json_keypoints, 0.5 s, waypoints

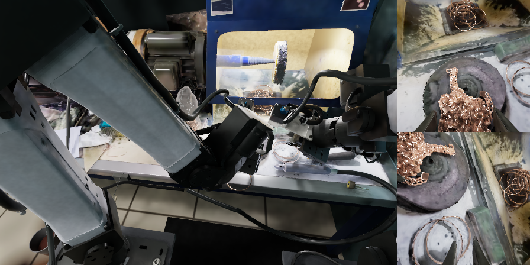R 304 -132 41, 53 44 -72, 85 -30 44, 15. L 269 -13 39, 78 -21 -60, -26 -97 0, 60. Camera -77 -1 430, 69 18 -70, 17 -98 -9
{"right": {"points": [239.6, -184.9, 128.3, 288.6, -126.9, 33.7, 318.5, -137.4, 49.3]}, "left": {"points": [175.4, 12.1, 110.1, 258.3, -51.5, 38.8, 278.8, 25.7, 38.6]}}

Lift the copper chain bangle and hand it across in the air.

{"right": {"points": [239.5, -184.8, 128.3, 288.7, -126.9, 33.7, 318.4, -137.4, 49.2]}, "left": {"points": [183.2, -0.3, 114.0, 272.1, -59.0, 47.2, 288.9, 14.4, 47.6]}}
